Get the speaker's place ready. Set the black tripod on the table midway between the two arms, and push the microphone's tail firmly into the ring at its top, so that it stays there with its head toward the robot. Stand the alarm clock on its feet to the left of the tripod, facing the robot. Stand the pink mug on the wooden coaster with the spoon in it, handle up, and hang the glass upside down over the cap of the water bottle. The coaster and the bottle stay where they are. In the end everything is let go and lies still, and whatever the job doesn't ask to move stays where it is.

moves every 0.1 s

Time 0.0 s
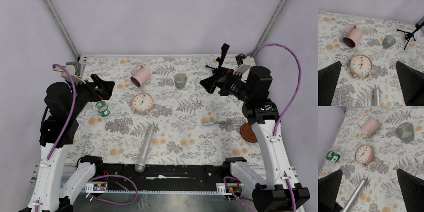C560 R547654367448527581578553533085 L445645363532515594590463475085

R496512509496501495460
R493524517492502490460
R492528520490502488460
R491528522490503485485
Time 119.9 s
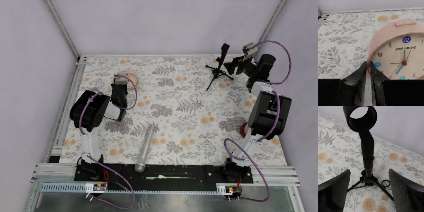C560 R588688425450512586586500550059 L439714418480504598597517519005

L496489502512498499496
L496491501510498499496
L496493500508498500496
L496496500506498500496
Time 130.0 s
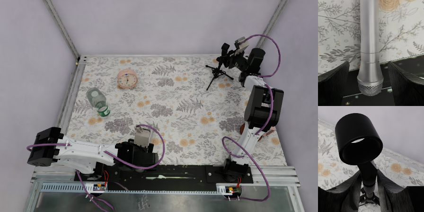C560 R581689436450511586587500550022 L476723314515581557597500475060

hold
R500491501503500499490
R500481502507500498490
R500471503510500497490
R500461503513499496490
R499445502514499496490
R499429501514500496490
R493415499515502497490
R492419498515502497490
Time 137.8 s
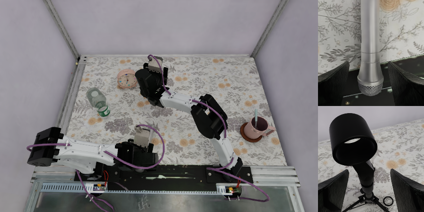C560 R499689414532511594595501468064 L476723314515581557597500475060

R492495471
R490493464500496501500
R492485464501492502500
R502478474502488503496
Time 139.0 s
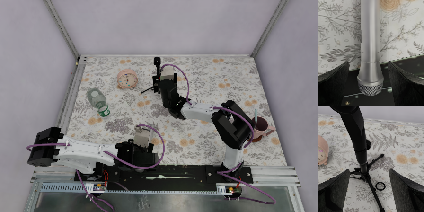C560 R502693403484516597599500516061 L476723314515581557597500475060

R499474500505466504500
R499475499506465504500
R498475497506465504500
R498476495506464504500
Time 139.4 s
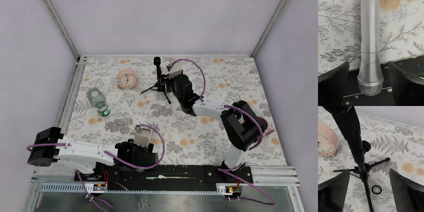C560 R506693405459517590591503541061 L476723314515581557597500475060

R498476493506464503500
R498476492507464503500
R499475490507464503500
R499476490507464503500
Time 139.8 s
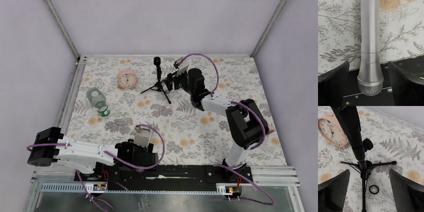C560 R509693405436517575576506564061 L476723314515581557597500475060

R500476491507464503500
R499478492507463503500
R500484492506463502500
R501492490503463500500
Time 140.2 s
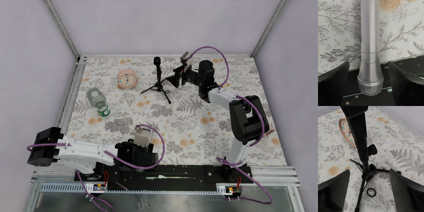C560 R511688406417511554555505584061 L476723314515581557597500475060

R503494489502464500500
R505494488502464500500
R507495487502465500500
R506497489501467500500
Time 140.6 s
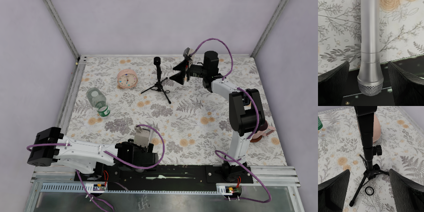C560 R513688407405510528529504596061 L476723314515581557597500475060

R503498490501470500500
R496500494501476499500
R493501495500482499500
R494501495499488500500
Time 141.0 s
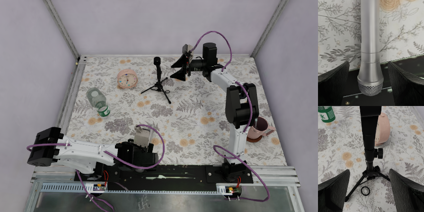C560 R512688410401512511511500599061 L476723314515581557597500475060

R495501496499492500500
R493499496499494501500
R491496498500495501500
R490495498501496501500
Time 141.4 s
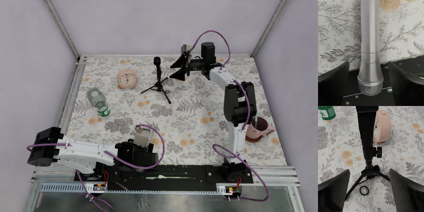C560 R512689411401513509509501600061 L476723314515581557597500475060

R490493498501496501500
R491494499501497501500
R491494502
R492495502
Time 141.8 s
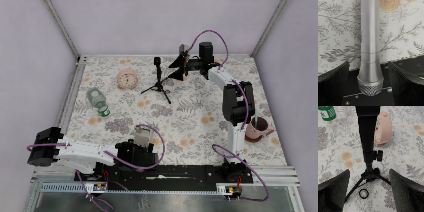C560 R509690411401513508508501600061 L476723314515581557597500475060

R494494501
R496493500
R497491499
R497491499
R497492499
R497492499
R497492498
R497492498
R497492498
R497492499
R497492498
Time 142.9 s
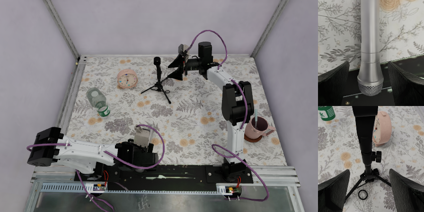C560 R509690412401513508508501600061 L476723314515581557597500475060

R497492498
R497494498
R497494498
R497494498
R498494498
R498494498
R498495498
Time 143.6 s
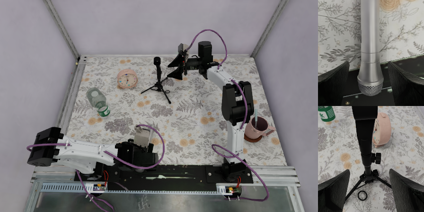C560 R508689412401513508508500600061 L476723314515581557597500475060

R498496498
R498496498
R498496498
R498496498
R498496498
R499497498
R499498497
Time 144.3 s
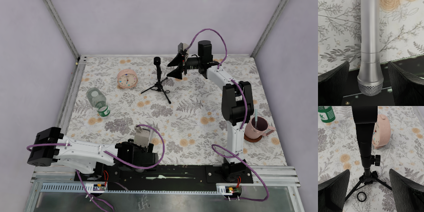C560 R508688412401512508508499600061 L476723314515581557597500475060

R500500497
R500500497
R500500497
R500501497
R500500497
R500500497
R500501497
R500500497
R500500497
R490501497 L503508506
R480502497 L506516513
R474503497 L507523517
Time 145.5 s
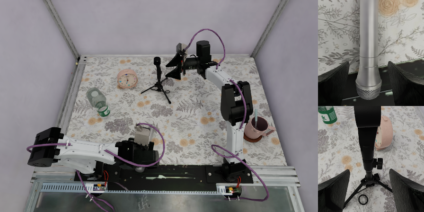C560 R506688411401512506506500600061 L477723316515580558597498477060

R473503499 L506529516
R478502503 L506526512500503501500
R482500506501503500500 L507521509500504500500
R487499507502504500500 L506515506500504500500
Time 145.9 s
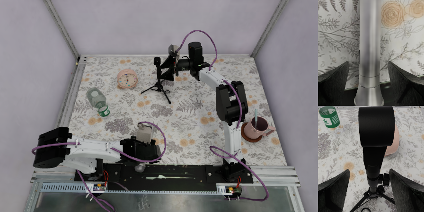C560 R496689410401512503503501600061 L478730321514580558597499477060

R489500506502504500500 L504513504500503500500
R493500506501503500500 L502511501
R495501506501503500500 L499510500
R498502506 L498509499
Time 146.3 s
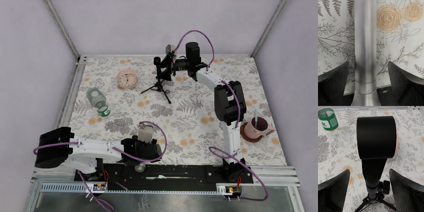C560 R494689410401511504504500600061 L480731322516580558597498476060

R500501505 L497508499
R500500504 L496508498
R500500504 L496508498499501502500
R500500504 L496508498499501502460
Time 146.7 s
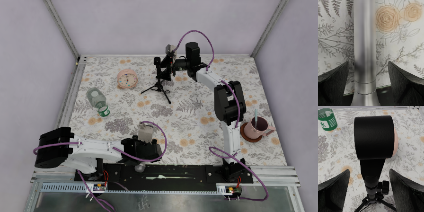C560 R494689411401511505505501600061 L480730322516579559597498476054

R500500504 L496508498499501502460
R500500504 L496508498499501502460
R500500504 L496508498499501502470
R500501503 L496508498499501502470
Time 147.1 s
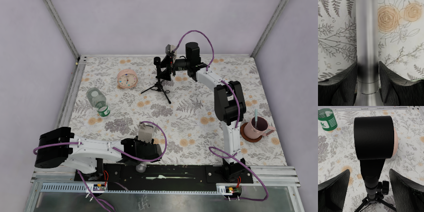C560 R494689411401511505505500600061 L480731322516579559597498476032

R500501504 L496508498499501502470
R501501503501502499460 L496508498499501503490
R501501503501501499460 L496508498499501503490
R501501502500501499460 L496508498499501502490
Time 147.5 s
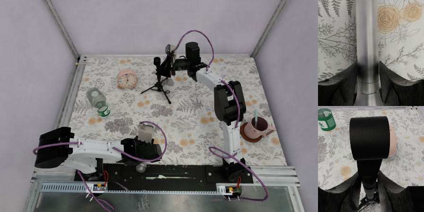C560 R494689411401512506506500600022 L480731322516579559597498476032

R501501501500501499477 L496508498499501503490
R501501501500501500478 L496508498499501503490
R501501501500501500479 L496508498499501503490
R501501501501501500479 L496508498499501502490
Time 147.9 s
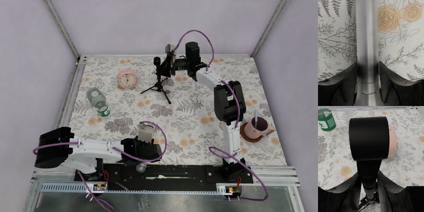C560 R494689411401512506506501600022 L480731322516579559597498476032

L496508498
L496508498499501503490
L496508498499501503490
L496508498499501503490
L496500498499501503490
L496494498499501503490
L496489498499501503490
L496487498499501503490
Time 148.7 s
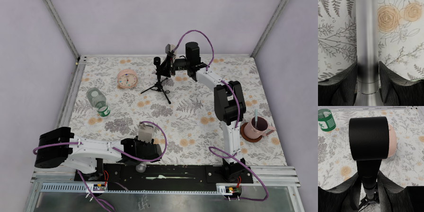C560 R493689411401511506506501600022 L479730322516580558597499475032

L497483499
L499481499
L502479500
L505477501
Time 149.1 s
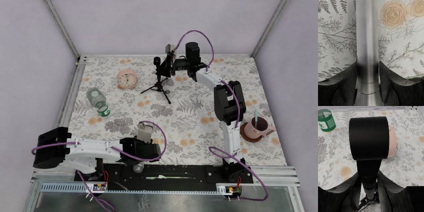C560 R493689411401511506506500600022 L477729322513581557597502475032

L506480502
L506480502
L505480502
L506481502500500497490
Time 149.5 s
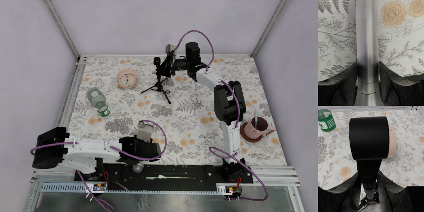C560 R493689411401511506506500600022 L477727321513581557597503475032

L507483502501500496490
L506485502501500497490
L506486502501500497490
L506487502501500497490
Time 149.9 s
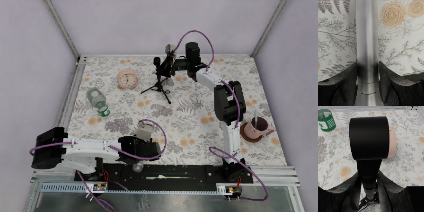C560 R493689411401511506506500600022 L477726322513581557597503475032

L507486502501500497490
L507486502501500497490
L507487502501500497490
L508486502501500496490
L508486502501500496490
L508486502501499496490
L508486502501499496490
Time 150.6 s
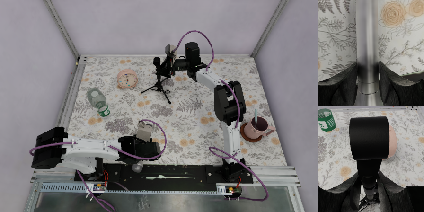C560 R493689411401511506506499600022 L477726321513582557597503474032

L508486502501499496490
L508486502501499496490
L508486502501499496490
L507488502501500496490
L504492502
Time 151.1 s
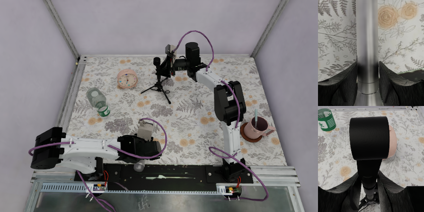C560 R493689411401511506506499600022 L479723322515581557597500474032

L500497501
hold
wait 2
R500500500 L503488510501498497490
L506476519501497494490
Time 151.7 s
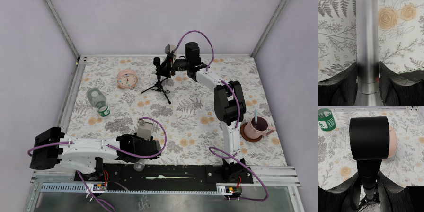C560 R493689411401511506506499600022 L479722323515581557597499476032

R500498500 L509465526501496491490
R500498500500500500490 L509471519501498493490
L508473517500500494490
L507475518499500495490
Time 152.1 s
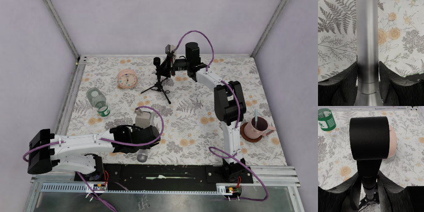C560 R493689411401511506505499600022 L482712330520578559598489481032

L508470523499499493490
L508475518500499494490
L510474516500500493490
L510473516500500493490
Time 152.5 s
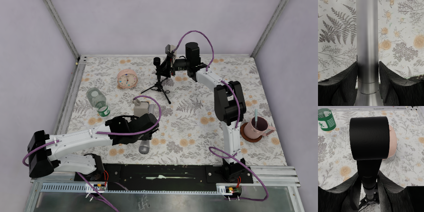C560 R493689411401511506505499600022 L483703337523577560597483486032

L512467522500499491490
L511474518500500493490
L512476518500500493490
L512478518499500494490
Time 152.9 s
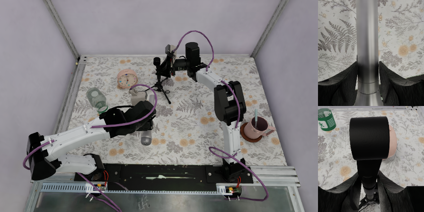C560 R493689411401511506505499600022 L485693344527574562596474489032

L514472524499499492490
L513477519500500493490
L513477520500501493490
L514478521499501493490
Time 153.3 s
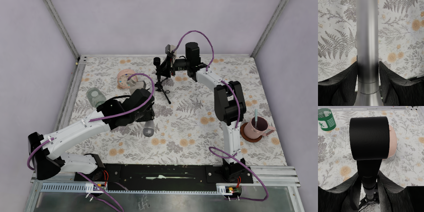C560 R493689411401511506505499600022 L487685350530572563594467493032

L515477525499500493490
L515479526500500494490
L514486522500502495490
L513490520500502497490
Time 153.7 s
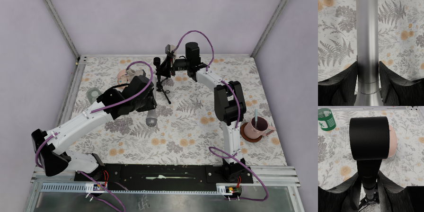C560 R493689411401511506505499600022 L490678358532570564592462496032

L512493517500503497490
L512494515500503498490
L510496513500503498490
L510497513501503498490
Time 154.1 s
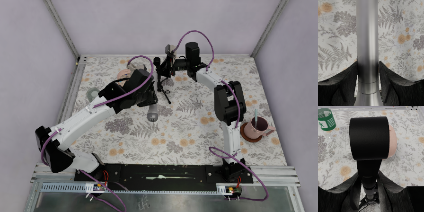C560 R493689411401512506505499600022 L491676362532570563592461496031

L510498512501503498490
L510498511501503498490
L511497512501503498490
L511496513502502498490
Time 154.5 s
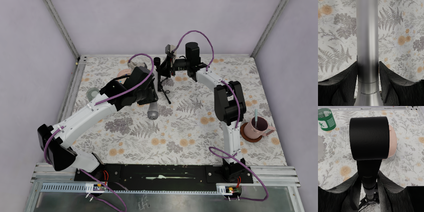C560 R493689411401512506505499600022 L491676365532571563592461496031

L510497511502502498490
L509498508502502498490
L509498506502503498490
L509497506502503498490
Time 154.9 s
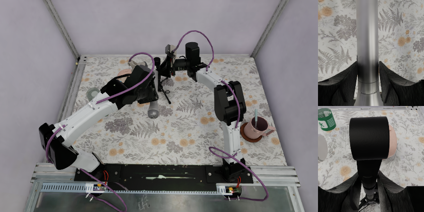C560 R493689411401512506505499600022 L492676366532571563592462496031

L509497506502502497490
L509497506502502497490
L509497506502502497490
L509497506502502497490
L509497506502502497490
L509497506502502497490
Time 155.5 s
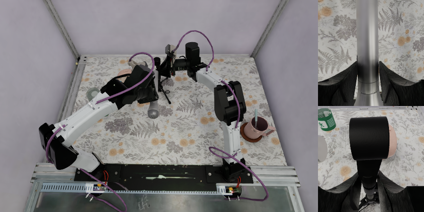C560 R493689411401512506506499600022 L492676366533571562592461496031

L508497506502502498490
L507497505
L504497503
L503497502
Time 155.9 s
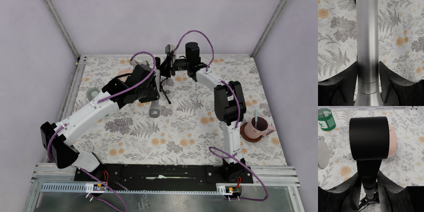C560 R493689411401512506506500600022 L493677367534570562592460494031

L502497501
L502497501
L502497501
L502497501
L502497501
L502497501
L502498501
L502498501
hold
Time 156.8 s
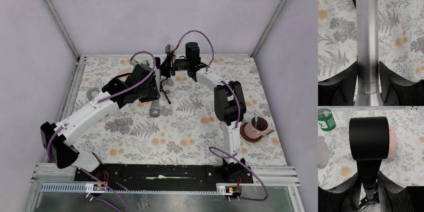C560 R493689411401512506506500600022 L494676367535570563591460494031

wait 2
L501496505501499499490
L501494509501498499490
L501492513501498498490
L500492514501497498490
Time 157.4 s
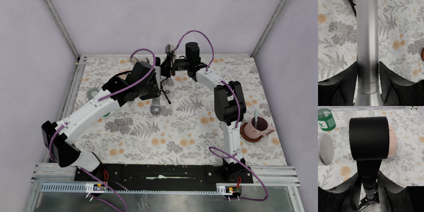C560 R493689411401512506506500600022 L494674370535568564591459495031

L499494511501497499490
L500495509
L500497506
L499498505500498500490
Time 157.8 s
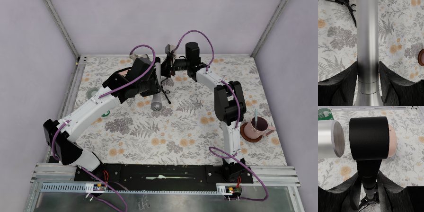C560 R493689411401512506506500600022 L495672373535567565590457495031

L498501503
L497501502
L497502501
L497502501
L498502501
L498502501
L498502500
L498501500
L498501500
L497501500
L497502500
L497502500
L497502500
L497502500
L497502500
L498502500
L498502500
L498502500
L498502500
L498502500
L498502500
L498502500
L498502500
L498501500
L499501499
L499502499
L499502499
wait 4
L499501499
hold
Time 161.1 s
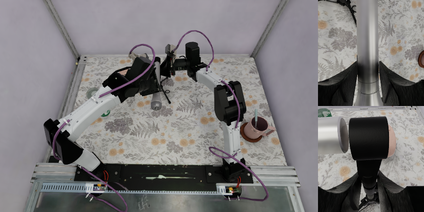C560 R493689411401512506506499600022 L495672373534567566591458497031

hold
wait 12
L501501504
L501501509
L502501513
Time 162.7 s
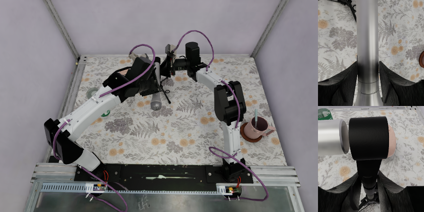C560 R493689411401512506506499600022 L494673374533568566591458498031

L502500517
L503496517
L502495518
R497500497 L501495518
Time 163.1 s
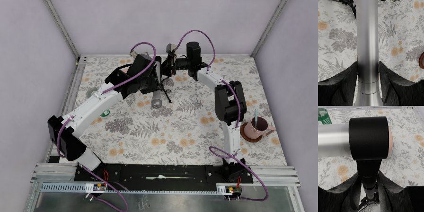C560 R495689413401512509509499600022 L495673376533569564591458498031

R496500495 L500496519
R496500494 L500496519503499499490
R495500493500497501490 L500497519504499499490
R492503485498493501490 L499493525507497499490
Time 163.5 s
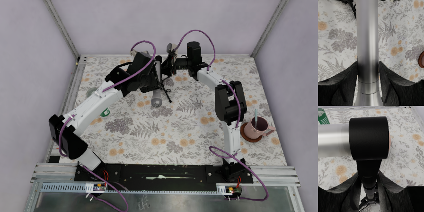C560 R495689413401512510510499599022 L495673377534570563591458498031

R489506477496490501490 L497488532510495498490
R486509469493486501490 L496484538513492497490
R484511462491483501490 L494479545516490497490
R482514455489480501490 L492474551518488496490
R480516448487477501490 L490469557521486495490
R479517444486476501490 L489466560523485495490
R478518439484474501490 L488464563524484494490
